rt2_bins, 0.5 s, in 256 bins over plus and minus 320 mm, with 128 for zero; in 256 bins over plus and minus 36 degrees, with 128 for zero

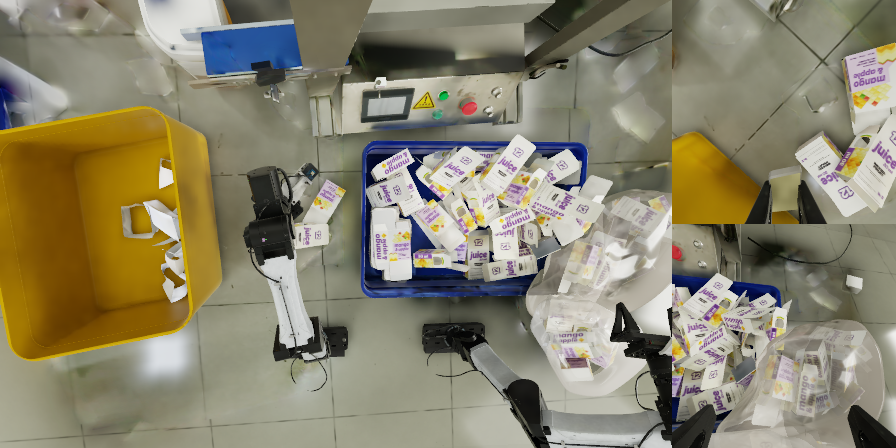R 218 -459 415, 75 -18 -64, -6 -98 20, 95. L 462 301 213, 29 1 -96, -69 -69 -22, 19. Camera 476 221 1063, -11 -6 -99, 0 -100 6

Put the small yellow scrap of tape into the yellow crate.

0 128 128 128 128 128 128 0 128 128 139 127 112 138 213
